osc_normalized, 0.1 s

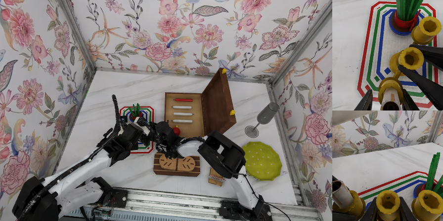R 297 215 98, 32 92 -21, 94 -33 0, 26. L 243 239 101, 60 16 -78, 22 -98 -3, 38. Camera -101 41 899, 54 4 -84, 9 -100 2

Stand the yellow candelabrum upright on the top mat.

[-0.001, -0.001, -0.015, -0.011, 0.003, 0.000, 0.74, 0.013, 0.001, 0.025, -0.008, 0.039, 0.004, 0.19]
